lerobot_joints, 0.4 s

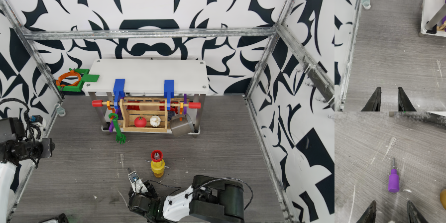R joints 77 102 37 22 37 29, 179 48 38, 70 45 -56, 54 -84 0, 45. L joints 17 61 66 -60 7 11, 267 367 228, 56 5 -82, 9 -100 0, 25. Camera -110 -83 889, 63 0 -77, -1 -100 -1
{"right_j1.pos": 77.3, "right_j2.pos": 101.9, "right_j3.pos": 36.6, "right_j4.pos": 21.6, "right_j5.pos": 36.7, "right_j6.pos": 28.7, "right_grip.pos": 48, "left_j1.pos": 16.7, "left_j2.pos": 60.9, "left_j3.pos": 65.6, "left_j4.pos": -59.6, "left_j5.pos": 7.4, "left_j6.pos": 11.1, "left_grip.pos": 27}

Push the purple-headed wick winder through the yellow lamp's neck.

{"right_j1.pos": 73.5, "right_j2.pos": 108.4, "right_j3.pos": 40.2, "right_j4.pos": 24.6, "right_j5.pos": 35.5, "right_j6.pos": 26.8, "right_grip.pos": 48, "left_j1.pos": 16.7, "left_j2.pos": 60.9, "left_j3.pos": 65.6, "left_j4.pos": -59.6, "left_j5.pos": 7.4, "left_j6.pos": 11.0, "left_grip.pos": 26}
